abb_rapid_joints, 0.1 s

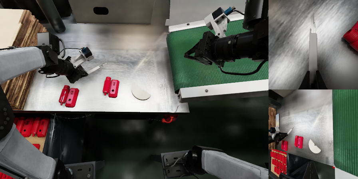R joints -13 78 78 -63 -31 8, 320 -212 252, 49 42 -76, -7 -85 -52, 0. L joints 3 112 70 -30 26 57, 414 176 38, 29 -42 -86, -85 -53 -3, 13. Camera 57 5 577, 43 -9 -90, -10 -99 5
T_ROB_R: MoveAbsJ [-12.6,77.6,77.8,-63.2,-31.3,7.5], vmax, fine, tool0;
T_ROB_R: g_MoveTo 0.0;
T_ROB_L: MoveAbsJ [2.8,111.9,70.2,-30.5,25.5,57.0], vmax, fine, tool0;
T_ROB_L: g_MoveTo 12.8;

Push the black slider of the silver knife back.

T_ROB_L: MoveAbsJ [2.8,109.5,71.5,-28.4,26.5,57.0], vmax, fine, tool0;
T_ROB_L: g_MoveTo 0.0;
